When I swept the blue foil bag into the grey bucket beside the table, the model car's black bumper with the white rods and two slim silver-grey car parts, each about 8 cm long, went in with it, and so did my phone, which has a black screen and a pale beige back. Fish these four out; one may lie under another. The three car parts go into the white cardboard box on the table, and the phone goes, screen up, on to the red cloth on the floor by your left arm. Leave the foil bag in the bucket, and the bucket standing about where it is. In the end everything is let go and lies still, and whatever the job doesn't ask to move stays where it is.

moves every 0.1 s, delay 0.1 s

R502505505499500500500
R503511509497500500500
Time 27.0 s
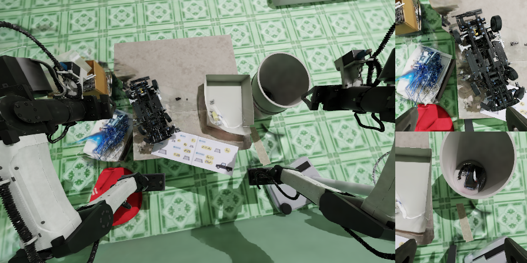C578 R600610303497588548600500506094 L424614294498589545600499507094

R506521518495500500500
R508529526494500500500
R510533531494499499500
R511533532495499499500
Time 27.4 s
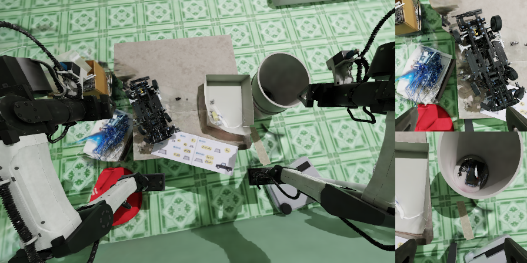C578 R601617308496591542600501506094 L424614294498589545600499507094

R513532531496499498500
R514532530496499498500
R514533529496499498500
R515534529496499498500
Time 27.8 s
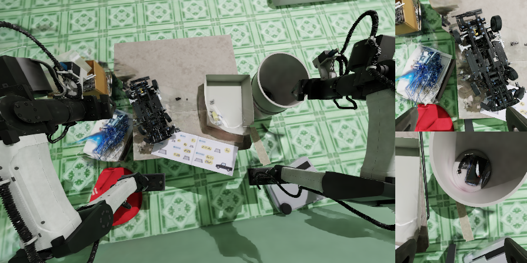C578 R603628317495594535600502507094 L424614294498589545600499507094

R515535528496499498500
R516536527496500497500
R516537526497500497489
R516538524496500497489
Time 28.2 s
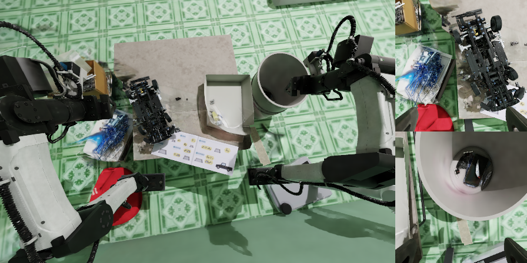C578 R605640325495595530600503508092 L424614294498589545600499507094

R516539524497499497487
R517539524497499497493
R517540522497499497489
R517541522497499497492
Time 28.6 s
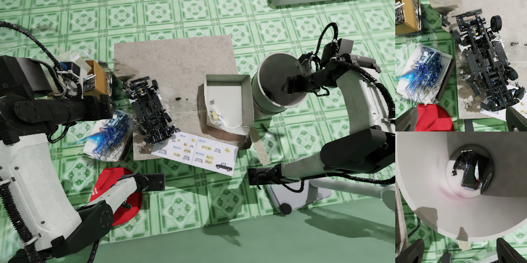C578 R608650331495596526600503508077 L424614294498589545600499507094

R516542521497500497489
R516543520497500497492
R516542519497499496489
R517542519497499496492
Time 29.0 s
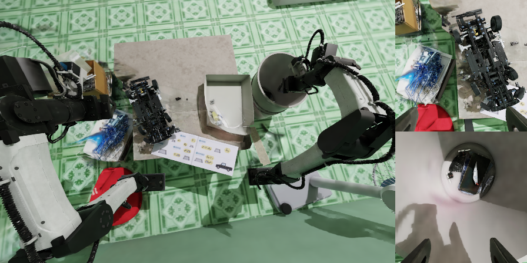C578 R610665339495597522600503508061 L424614294498589545600499507094

R517542518498499496489
R518541519499500496492
R518539520500500496493
R518539521500500496500
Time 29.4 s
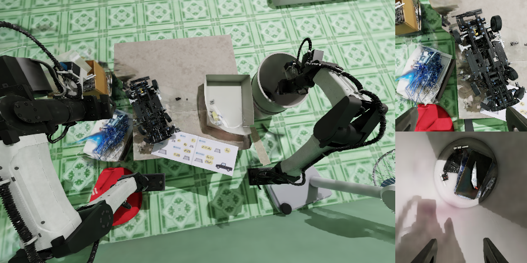C578 R613679343496598518600502509048 L424614294498589545600499507094

R518539521500499496500
R519538522501499496500
R519538521502499496500
R519538520502500496500
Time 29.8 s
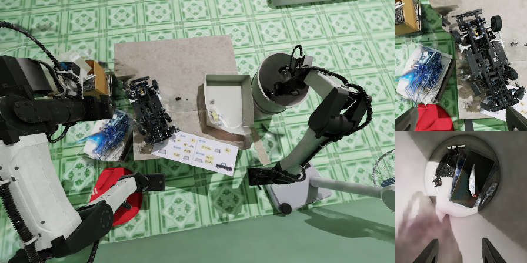C578 R615693347497599516600502509046 L424614294498589545600499507094

R519539519502500496500
R519540518502500496500
R516527514502499496500
R515525512501499496500
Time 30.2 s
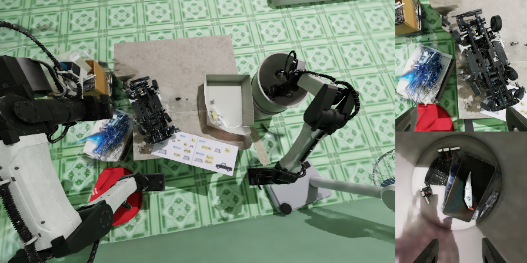C578 R618706351498599517600501509046 L424614294498589545600499507094

R514522512501499497500
R514525512501500497500
R512520506
R510519502
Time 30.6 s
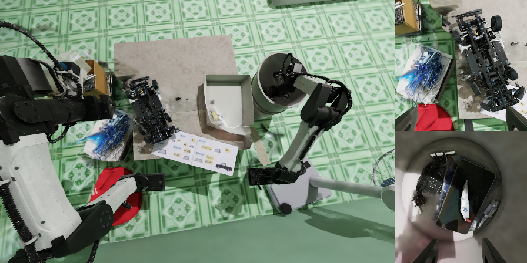C578 R619713354498598518600500510046 L424614294498589545600499507094

R510515503
R510516504
R509517502
R509516502
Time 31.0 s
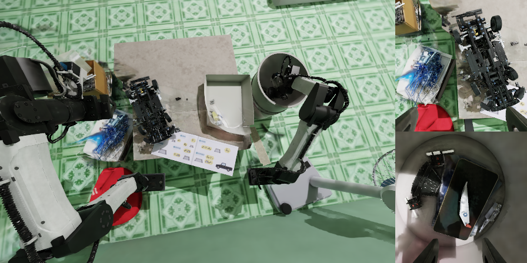C578 R620717354499598518600500510046 L424614294498589545600499507094

R509513502
R510513503
R510513502
R510511502
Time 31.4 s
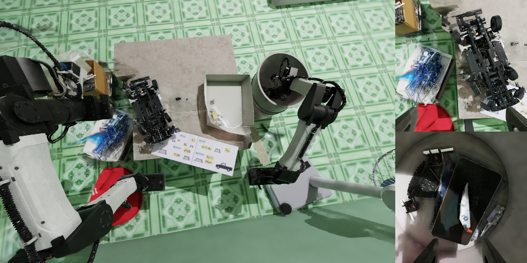C578 R620720355499598518600500509046 L424614294498589545600499507094

R509508501
R509505501
R509504501
R509504501
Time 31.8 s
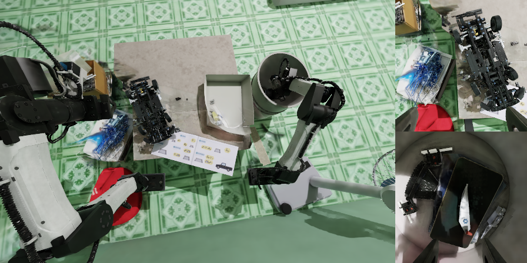C578 R620721355499598519600500509046 L424614294498589545600499507094

R509505501
R509505501
R509505501
R508505500
R508505500
R507505499
R506504499
R505504499
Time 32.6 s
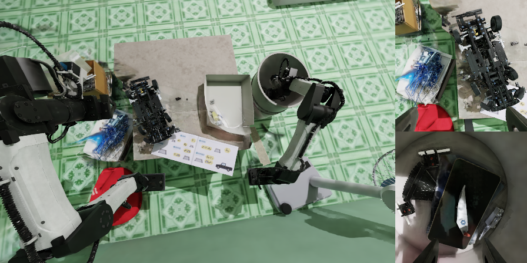C578 R621721355499598519600499509046 L424614294498589545600499507094

R505503499
R505503499
R505503499
R505503499
R505503499
R505503499
R503503499
R501502498
hold
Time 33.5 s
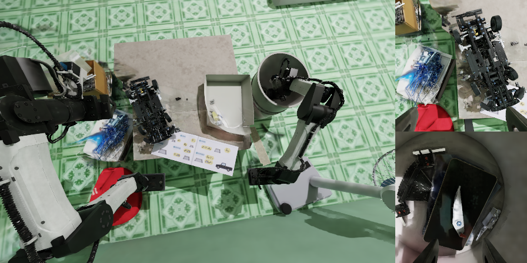C578 R622722355501598519600498509046 L424614294498589545600499507094

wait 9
R499505502500499501500
R499510506500498502500
R498518508501498503500
R498521509501498504500
R497520507501499504500
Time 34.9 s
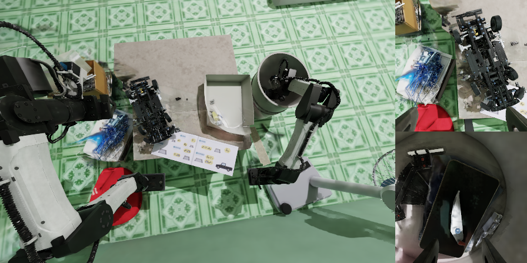C578 R623726356501598517599498511046 L424614294498589545600499507094

R497512508502499504500
R497508508503499504500
R497505509504499504500
R496506510504499504500
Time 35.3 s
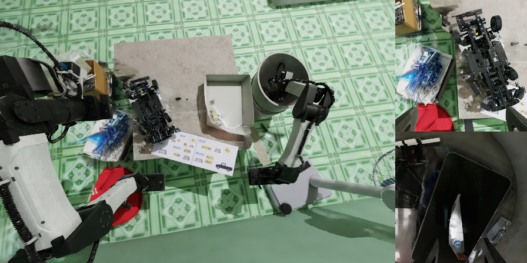C578 R623732356500599515599498511046 L424614294498589545600499507094

R496507509504499504500
R495507509504499504500
R495507509504499504500
R496506510504499503500
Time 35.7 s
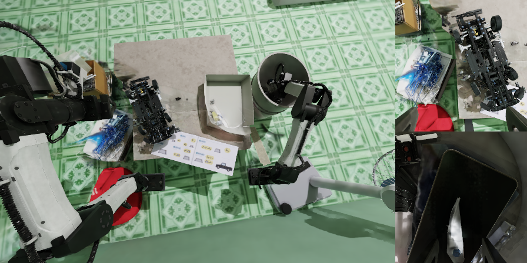C578 R623735355500599515599499511046 L424614294498589545600499507094

R496503511504499503500
R496500510504500503460
R496499510504500503460
R496499509504500503475
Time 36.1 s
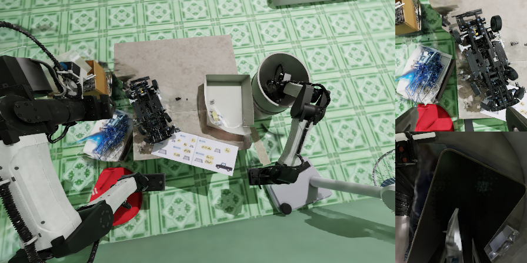C578 R623736356500599515599499511026 L424614294498589545600499507094

R496498508504500504484
R495498508504500503484
R495498508504500503484
R495498508504500503490
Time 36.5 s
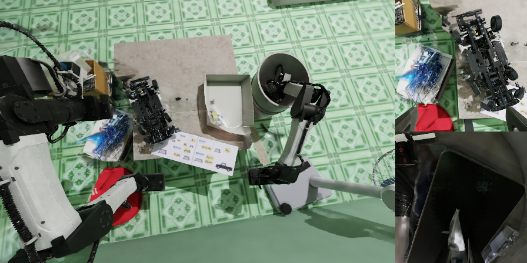C578 R623736356500599515599499511017 L424614294498589545600499507094

R495499507504500504490
R495499507503500504490
R495499506503500503490
R496499504502500503490
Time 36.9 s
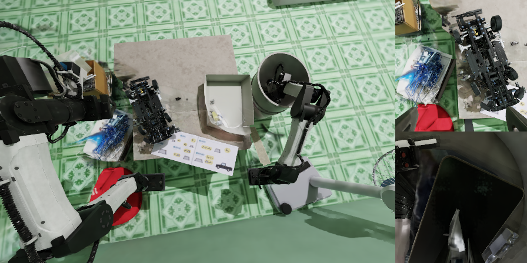C578 R623736357499599517599499512017 L424614294498589545600499507094

R496499504502500503490
R496499504502500503490
R496499504502500503490
R496499504502500503490
R496499504502500503490
R496499504502500503490
R497499504502500502490
R498499503
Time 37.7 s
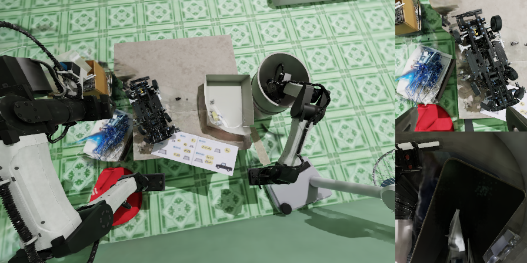C578 R622736357498598518599500512017 L424614294498589545600499507094

R499500502
hold
hold
hold
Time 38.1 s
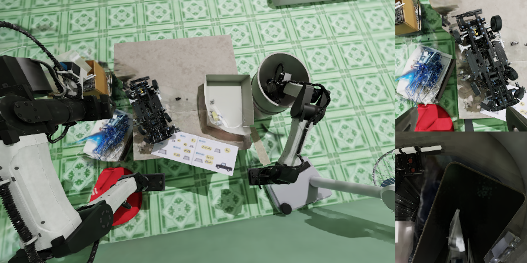C578 R622736358497598519599501512017 L424614294498589545600499507094

hold
R499488500
R499476500
R492454496499499500490
R486431494
R478412493499498499490
R483425499
R475429495
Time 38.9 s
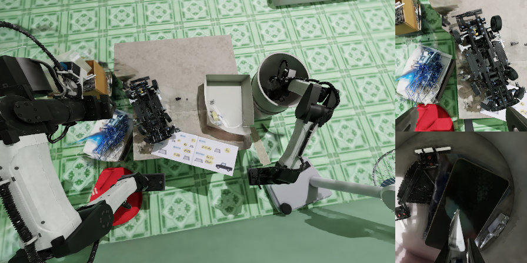C578 R620722357497598519599501512017 L424614294498589545600499507094

R471436485497499499490
R468431477494499499490
R471418483498500498490
R474411488501501498490
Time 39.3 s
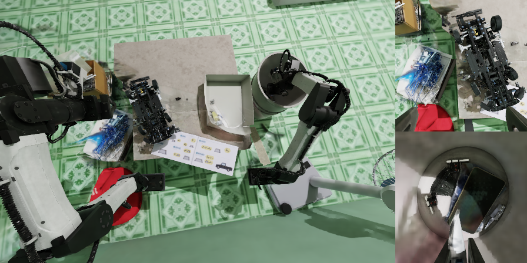C578 R614708356496598519599501514017 L424614294498589545600499507094

R476411486503502498490
R476414484503502498490
R472417483503502498490
R469417482504502497490
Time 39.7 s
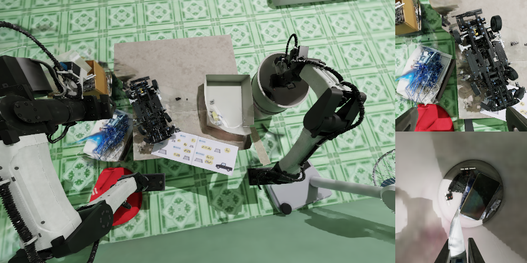C578 R605682355495597524599501515017 L424614294498589545600499507094

R466424481505502497490
R465430479505502497490
R466443478503502497490
R467453478502503497490
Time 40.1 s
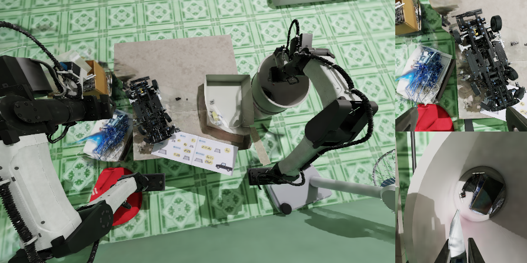C578 R595665353494596528599502516017 L424614294498589545600499507094

R466462478502503497490
R465467478502503497490
R464473477501502497490
R465480476500503497490
